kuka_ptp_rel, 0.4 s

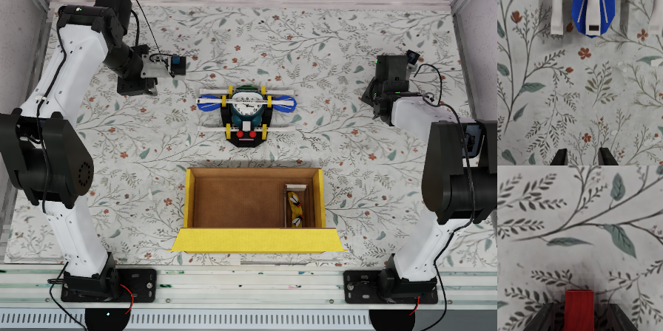R joints 2 116 66 -5 20 26, 471 -346 14, 55 -32 -77, -51 -86 0, 45. L joints -5 123 109 -72 15 83, 428 221 114, 8 -27 -96, -100 -2 -7, 22. Camera -6 11 867, 31 -1 -95, 1 -100 1

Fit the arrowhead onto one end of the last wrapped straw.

R: PTP_REL {A1 -0.10, A2 0.06, A3 0.09, A4 0.02, A5 -0.05, A6 -0.09}
L: GRIP(22.3)
